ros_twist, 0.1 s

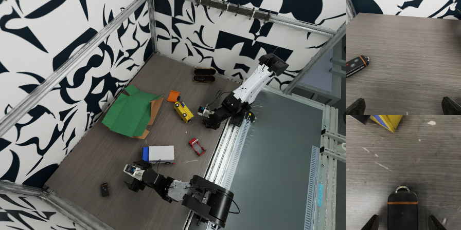R 146 -146 17, 37 2 -93, 4 -100 0, 58. L 385 313 77, 90 6 -42, 8 -100 3, 93. Camera 127 384 944, 22 -45 -87, -90 -44 0

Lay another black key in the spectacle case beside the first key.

right_twist: {linear: {x: 0.000, y: 0.000, z: 0.000}, angular: {x: 0.00, y: 0.00, z: 0.00}}
right_gripper: {position: 0.054}
left_twist: {linear: {x: 0.000, y: 0.000, z: 0.000}, angular: {x: 0.00, y: 0.00, z: 0.00}}
left_gripper: {position: 0.093}
